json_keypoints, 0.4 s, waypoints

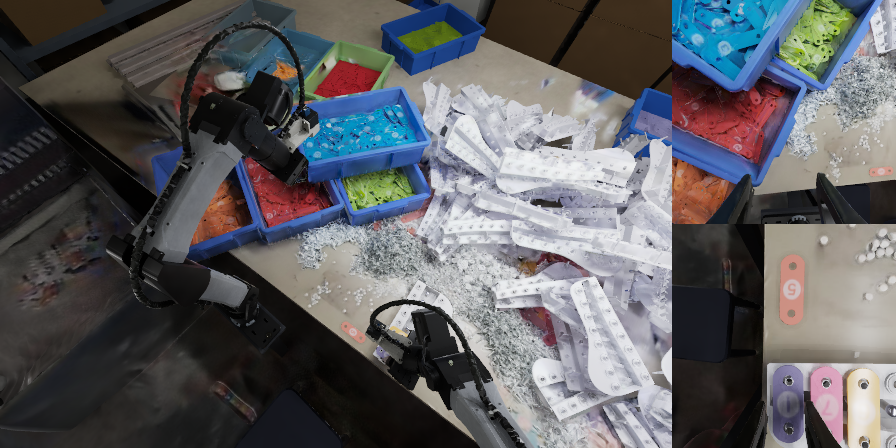R 146 -37 51, -9 42 -90, 99 9 -6, 29. L 276 347 291, 44 -2 -90, -3 -100 1, 47. Camera -8 -3 823, 39 32 -87, 64 -77 0
{"right": {"points": [156.8, -87.5, 159.3, 121.5, -38.6, 52.7, 170.4, -34.4, 49.7]}, "left": {"points": [222.4, 349.6, 398.4, 274.9, 313.4, 291.4, 276.7, 380.2, 290.6]}}

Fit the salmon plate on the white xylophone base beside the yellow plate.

{"right": {"points": [143.7, -141.5, 239.3, 114.8, -89.6, 132.3, 163.0, -89.9, 130.0]}, "left": {"points": [200.3, 308.4, 353.7, 237.8, 261.3, 246.0, 258.9, 315.5, 245.3]}}
